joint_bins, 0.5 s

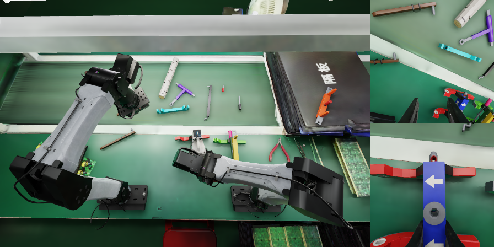R joints 71 86 43 -32 27 61, 165 -35 53, 50 6 -86, 10 -99 0, 26. L joints -15 88 83 -72 2 -45, 304 185 196, 20 -9 -98, 47 -86 18, 38. Camera 3 5 773, 38 2 -92, 1 -100 -2

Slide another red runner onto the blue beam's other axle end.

128 131 125 134 128 128 0 128 128 128 128 128 128 105
